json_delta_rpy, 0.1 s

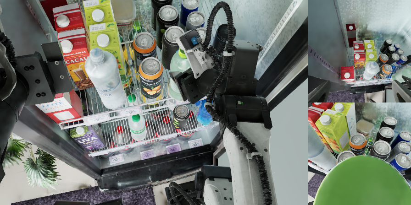R 278 -157 609, 75 30 -59, 38 -92 1, 62. L 236 117 849, 84 -10 -54, -9 -99 5, 94. Camera -17 -15 1210, 35 -8 -93, -23 -97 0

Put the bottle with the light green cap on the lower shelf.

{"right": {"position": {"x": -10.7, "y": 9.2, "z": 0.4}, "rotation": {"roll": 0.5, "pitch": 0.1, "yaw": 1.9}, "grip": 0.23}}
